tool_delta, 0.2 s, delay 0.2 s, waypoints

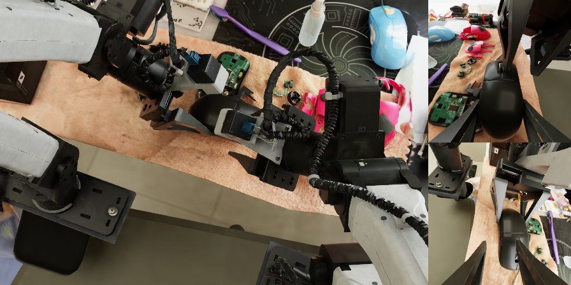R 39 644 257, -70 58 42, 31 -28 91, 47. L -7 665 307, 79 56 -27, -31 -2 -95, 63. Camera 720, 0 93 36, 100 0 0

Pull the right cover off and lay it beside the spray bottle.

R491507505497496503499 L500501499500500500487
